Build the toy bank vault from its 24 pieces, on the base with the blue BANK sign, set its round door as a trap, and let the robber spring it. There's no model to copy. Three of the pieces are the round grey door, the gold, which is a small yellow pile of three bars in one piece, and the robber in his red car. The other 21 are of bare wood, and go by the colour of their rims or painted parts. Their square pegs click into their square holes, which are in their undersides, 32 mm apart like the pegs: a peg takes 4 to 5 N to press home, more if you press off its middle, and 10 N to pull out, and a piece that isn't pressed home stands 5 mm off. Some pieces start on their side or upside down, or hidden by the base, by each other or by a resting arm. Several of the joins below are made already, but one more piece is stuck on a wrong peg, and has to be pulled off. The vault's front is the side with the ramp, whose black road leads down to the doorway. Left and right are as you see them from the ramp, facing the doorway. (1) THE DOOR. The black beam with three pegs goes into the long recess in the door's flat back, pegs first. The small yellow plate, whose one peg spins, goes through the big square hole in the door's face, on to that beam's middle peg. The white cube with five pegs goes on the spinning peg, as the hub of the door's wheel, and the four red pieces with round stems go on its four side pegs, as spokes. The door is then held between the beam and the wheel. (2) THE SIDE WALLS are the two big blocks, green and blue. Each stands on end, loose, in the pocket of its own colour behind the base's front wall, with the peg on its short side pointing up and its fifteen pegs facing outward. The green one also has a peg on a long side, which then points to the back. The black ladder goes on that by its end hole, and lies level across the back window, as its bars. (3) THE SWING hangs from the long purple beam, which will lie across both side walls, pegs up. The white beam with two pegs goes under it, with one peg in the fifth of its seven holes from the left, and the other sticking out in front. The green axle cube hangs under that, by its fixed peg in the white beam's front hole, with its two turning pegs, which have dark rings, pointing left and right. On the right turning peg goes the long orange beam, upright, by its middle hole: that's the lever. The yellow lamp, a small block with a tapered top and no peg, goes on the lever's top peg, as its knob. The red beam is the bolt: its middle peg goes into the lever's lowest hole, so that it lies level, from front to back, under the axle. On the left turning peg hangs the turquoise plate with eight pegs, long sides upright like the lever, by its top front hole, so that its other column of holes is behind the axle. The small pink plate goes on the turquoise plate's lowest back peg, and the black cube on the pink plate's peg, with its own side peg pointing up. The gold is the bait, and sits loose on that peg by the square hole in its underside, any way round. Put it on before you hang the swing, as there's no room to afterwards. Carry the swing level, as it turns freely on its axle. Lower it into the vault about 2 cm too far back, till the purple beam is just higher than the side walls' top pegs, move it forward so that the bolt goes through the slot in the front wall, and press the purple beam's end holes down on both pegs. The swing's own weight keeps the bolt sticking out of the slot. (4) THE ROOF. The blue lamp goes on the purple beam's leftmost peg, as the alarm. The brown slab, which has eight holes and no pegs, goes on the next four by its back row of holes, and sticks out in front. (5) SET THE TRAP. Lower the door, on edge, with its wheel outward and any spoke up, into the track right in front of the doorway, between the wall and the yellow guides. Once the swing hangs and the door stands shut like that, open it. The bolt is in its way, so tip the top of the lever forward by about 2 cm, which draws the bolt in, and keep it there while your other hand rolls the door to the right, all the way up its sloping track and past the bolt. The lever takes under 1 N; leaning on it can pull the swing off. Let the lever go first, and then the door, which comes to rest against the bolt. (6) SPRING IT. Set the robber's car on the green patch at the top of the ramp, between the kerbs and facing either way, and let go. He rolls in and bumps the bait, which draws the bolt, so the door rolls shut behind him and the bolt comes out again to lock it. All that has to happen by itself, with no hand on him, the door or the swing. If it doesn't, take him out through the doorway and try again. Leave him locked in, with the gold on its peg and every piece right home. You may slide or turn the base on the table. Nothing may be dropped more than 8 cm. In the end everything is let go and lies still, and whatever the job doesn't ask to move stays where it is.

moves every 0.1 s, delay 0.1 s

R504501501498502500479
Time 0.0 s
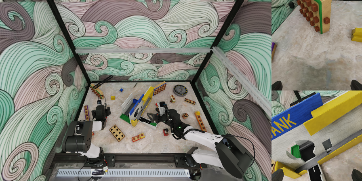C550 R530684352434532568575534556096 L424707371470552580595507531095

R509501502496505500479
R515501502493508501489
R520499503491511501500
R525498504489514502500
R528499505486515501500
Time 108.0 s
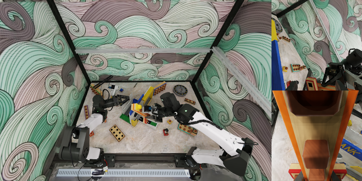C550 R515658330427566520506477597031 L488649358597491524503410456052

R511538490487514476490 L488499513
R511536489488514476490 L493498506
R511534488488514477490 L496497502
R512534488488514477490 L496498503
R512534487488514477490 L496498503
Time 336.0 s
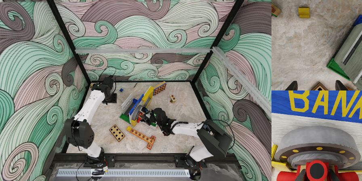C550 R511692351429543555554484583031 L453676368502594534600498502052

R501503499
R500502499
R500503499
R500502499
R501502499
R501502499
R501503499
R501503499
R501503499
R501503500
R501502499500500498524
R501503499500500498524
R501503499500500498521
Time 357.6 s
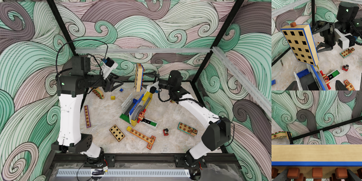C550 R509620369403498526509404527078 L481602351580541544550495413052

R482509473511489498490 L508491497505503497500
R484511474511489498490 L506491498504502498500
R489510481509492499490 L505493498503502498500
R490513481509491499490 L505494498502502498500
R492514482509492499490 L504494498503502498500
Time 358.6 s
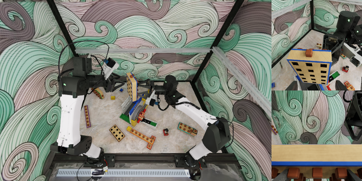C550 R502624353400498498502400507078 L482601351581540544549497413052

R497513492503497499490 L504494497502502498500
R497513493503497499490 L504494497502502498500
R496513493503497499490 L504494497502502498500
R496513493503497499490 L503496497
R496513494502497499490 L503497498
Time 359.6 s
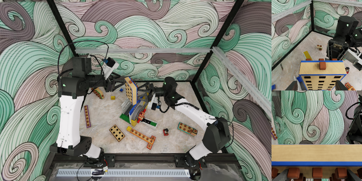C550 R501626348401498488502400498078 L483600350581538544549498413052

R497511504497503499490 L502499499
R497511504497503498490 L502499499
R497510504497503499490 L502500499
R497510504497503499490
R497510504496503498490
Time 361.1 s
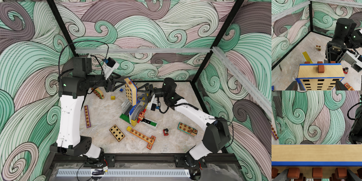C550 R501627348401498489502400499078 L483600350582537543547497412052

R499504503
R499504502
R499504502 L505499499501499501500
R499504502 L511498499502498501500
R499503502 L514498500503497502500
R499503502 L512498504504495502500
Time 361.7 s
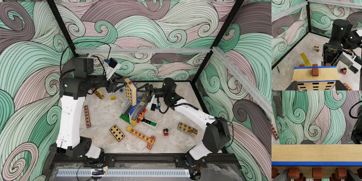C550 R501628348401499489501400499078 L487600348583537541545498411052

R499503502 L511501512503494502500
R499503502 L512505517502493501500
R499503502 L507505518502494501500
R499503502 L505506517502494501500
R499503501 L503504516503494501500
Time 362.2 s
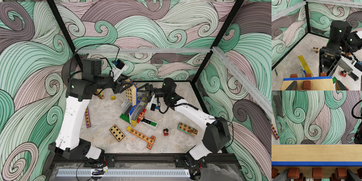C550 R501628348401499490501400500078 L493601350583537542546499411052

R499503501 L503504512502495501500
R500502501 L501505510502496501500
L499504509502496501500
L498505508502496501500
L498505507503496501500
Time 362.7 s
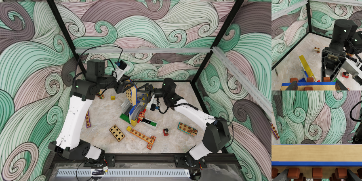C550 R501628348401499490501400500078 L495604351582538543547499412052

L497505506503496501500
L497504506503497501500
L497502506503497500500
L497501506502497500500
L497500506502497501500
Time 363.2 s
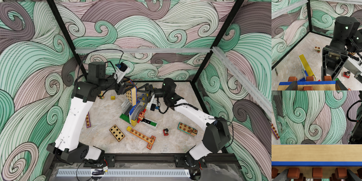C550 R501628348401499490501400500078 L495607352582538543547499412052

L497497505502497501500
L497497505502497501500
L497497505502497501500
L497497505502497501500
L497497505502497501500
L497497505502497501500
L497497505502497501500
L498497504
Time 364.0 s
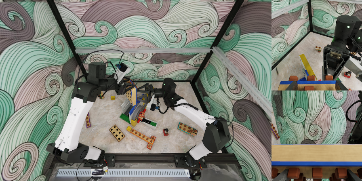C550 R501628348401499490501400500078 L495607352581538545548500412052

L499498503
L500499502
L500499502
L500498501
hold
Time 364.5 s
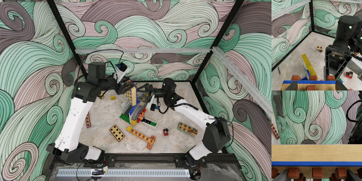C550 R501628348401499490501400500078 L494607353580538546550501413052

hold
hold
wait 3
L500501502
L500502502
L499503503499501499483
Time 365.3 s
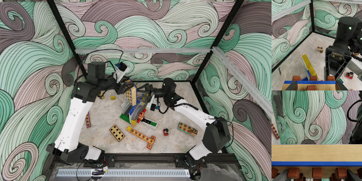C550 R501628348401499490501400500078 L494606353580537547550501413052

L498505504498501499483
L497507505497502499491
L497509506496503498500
L497512506496502499500
L499513504496502499500
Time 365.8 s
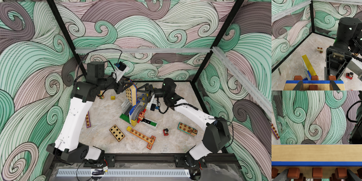C550 R501628348401499490501400500078 L493606354581536546550500413036

L501513502497502499500
L500510501497502499500
L500506500
L499502499
L499503499
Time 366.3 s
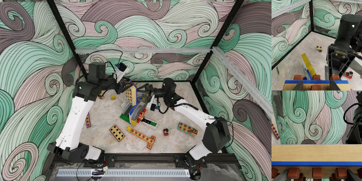C550 R501628348401499490501400500078 L494609354581537545549499413036

L499503499
L498503499
L499503499
L499503499
L498503499
L498503499
L498503499
L498503499
L498503499
L499503499
L499503499
L498503499
L498503499
L498503499
L498503499
L498503499
L499503499
L500503499
L500502499
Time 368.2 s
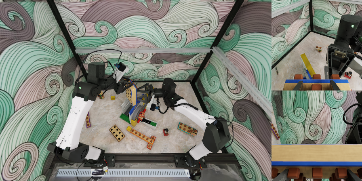C550 R501629348401499490501400501078 L494609354582537544548498412036

L500502499
L500502499
hold
hold
hold
L500501499500500501463
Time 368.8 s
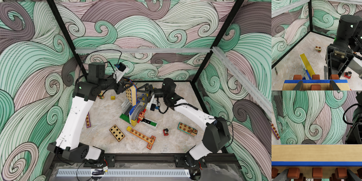C550 R501629348400499490501400501078 L494609354582537544548497412036

L500501499500500501463
L499501499500500501486
L500501499500500500487
L500501499500500500487
hold
hold
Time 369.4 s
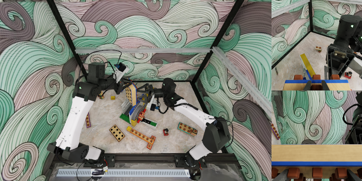C550 R501629348401499490501400500078 L494609354582537544548498412013

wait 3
R499503500498500499490 L500497499501501500490
R499507501496500498490 L501492498503501499490
R499512502494500497490 L501488498505501498490
R499516503492500496490 L501484497506502498490
R499516502492500496490 L501484497506502498490
R498516502492500496490 L501484497506502498490
R498516502492500496490 L501484497506502498490
R499515502493500496490 L501484497506502498490
R499516503493500496490 L501485497506502498490
R499516502492500496490 L501485497506501498490
R499516502492500496490 L501486498505501497490
R498517502492500496490 L501486498505501497490
R499517502492500496490 L501486498505501497490
R499517502492500496490 L501486498505501497490
R499517502492500496490 L501486498505501497490
R499517502492500496490 L502486498505501498490
R499517502492500496514 L501487498505501498490
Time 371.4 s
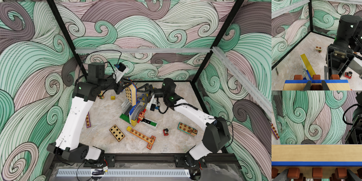C550 R500629348401499490501400500078 L493609354582537544548498412013

R499516502492500496511 L501487498505501498490
R498516502492500496510 L501487498505501498490
R498514501494499497500 L501490499504501498490
R499514502494500497500 L501490499504501498490
R499513502494500497500 L501490499504501498490
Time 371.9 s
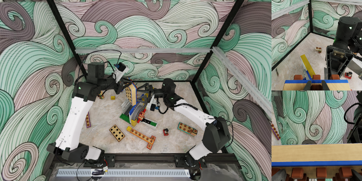C550 R500629348401499490501400502089 L494608354582536544547499412013

R499513502494500496500 L501489499505501498490
R498514502495500496500 L501490499504501498490
R499514502495500496500 L501490499504501498490
R499514502495500496500 L501490499504501498490
R501513503495500496500 L501490499504501498490
R503513504495500496500 L501490499504501498490
R508513507495499496500 L501490499504501498490
R513513510495500496500 L501490499504501498490
R519513514495500496500 L501490500504500498490
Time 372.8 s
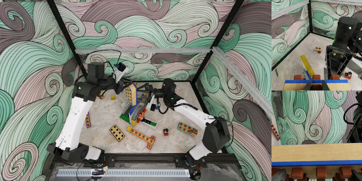C550 R501629348401499489501400501089 L494608354583535543546499411013

R521516517494501496500 L499493501503499499490
R522517517493501495500 L498495501502498500490
R516517513493501496500 L497498501
R509512505496498497500 L497507501497497502490
R506507500498497498500 L497520504492496504490
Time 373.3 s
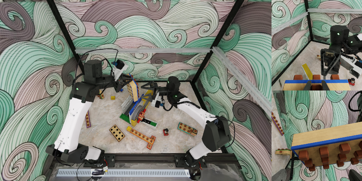C550 R509631355400501493499400506088 L495598352586525544544508410013

R507504501499497499500 L497527508489496505490
R508503503 L497530509488496505490
R509502504 L497530509488496505490
R507502503 L497530509488495505490
R504501501 L498530510489495505490
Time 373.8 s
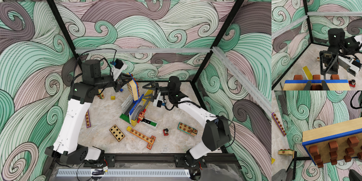C550 R511632356400501492498400508088 L495598351587524544543508410013

L498530510489495506490
L498531510488495506490
L497532509488495506490
L497532509488495506490
L497532509488495506490
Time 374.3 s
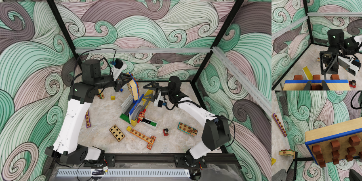C550 R512633355401501490498400509088 L495597352587523544543509410013

R501497500 L497532509488495506490
R501497500 L498532509488495506490
R500498500 L497531509488495506490
L498529508489496505490
L498526507490497505490
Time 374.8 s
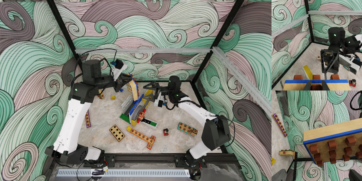C550 R512633356401501490498400508088 L494599352586525545545508411013

L499525507490497504490
L499525506490497504490
L499524507490497504490
L499524506490497504490
L499524506491497504490
L499524506491497504490
L499524506490497504490
L499522506491497504490
L499522506491497504490
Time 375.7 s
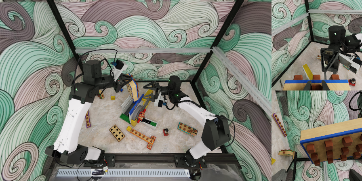C550 R512633356401501490498400508088 L494600352586526545545507411013

L499522506491497504490
L499522506491497504490
L499522506491497504490
L499520505492498504490
L499517505493498503490
L500512504495499502490
L500508502497500501490
